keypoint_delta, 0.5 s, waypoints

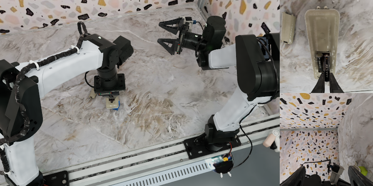R 77 505 550, -93 1 38, 1 100 -1, 74. L -103 623 352, -1 100 -2, 99 1 11, 9. Camera 698, 0 86 50, 100 0 0

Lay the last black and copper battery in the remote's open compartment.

R500500500500496500500505500 L499501505495500500506500501
